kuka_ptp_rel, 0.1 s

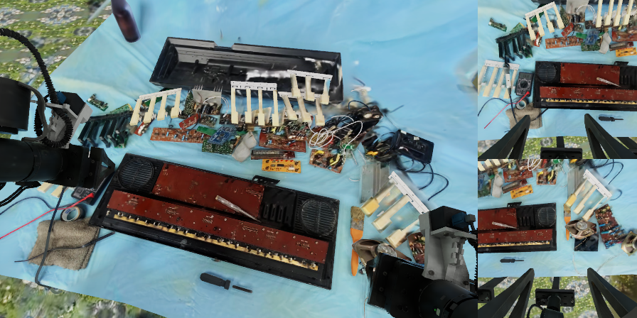R joints -14 76 86 -78 -7 -10, 276 -276 257, 40 3 -92, -3 -100 -4, 78. L joints 12 83 90 -71 5 6, 326 282 258, 46 0 -89, 7 -100 4, 77. Camera 183 -49 682, 47 13 -87, 26 -97 0

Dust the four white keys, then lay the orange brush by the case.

R: PTP_REL {A1 -0.12, A2 0.00, A3 -1.35, A4 1.08, A5 -0.16, A6 -0.35}
R: GRIP(75.8)
L: PTP_REL {A1 -0.19, A2 0.89, A3 -0.49, A4 1.62, A5 -0.20, A6 -0.77}
L: GRIP(74.4)
